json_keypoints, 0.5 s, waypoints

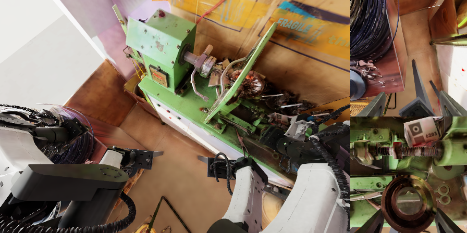R 136 -355 195, 34 -22 -91, -49 -87 3, 68. L 77 415 219, 17 19 -97, 78 -63 1, 74. Camera 57 -2 666, 28 8 -96, 10 -99 -5
{"right": {"points": [94.9, -328.2, 304.5, 157.4, -316.3, 193.7, 114.5, -393.0, 196.1]}, "left": {"points": [56.9, 392.6, 335.2, 113.6, 385.8, 219.7, 40.7, 445.2, 218.7]}}

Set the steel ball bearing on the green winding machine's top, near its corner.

{"right": {"points": [58.7, -215.2, 364.2, 100.0, -171.9, 253.3, 108.0, -248.6, 253.1]}, "left": {"points": [-33.2, 424.5, 242.7, 12.9, 439.4, 123.4, -75.7, 466.8, 128.8]}}
